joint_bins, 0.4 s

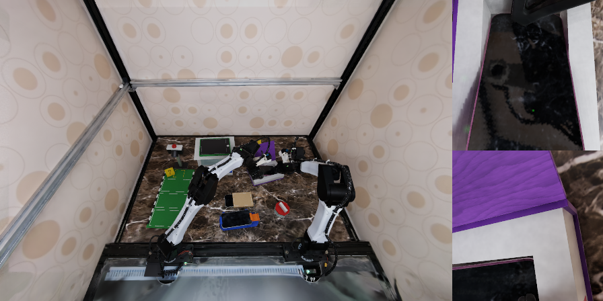R joints -3 113 66 -14 -26 5, 444 -249 30, 45 43 -78, 10 -89 -44, 0. L joints -41 143 126 -45 18 28, 405 -131 70, 13 -53 -84, -96 -26 1, 94. Camera -130 60 887, 64 -1 -76, -1 -100 0

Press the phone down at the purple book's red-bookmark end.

128 129 129 128 128 128 0 128 133 133 127 128 128 255
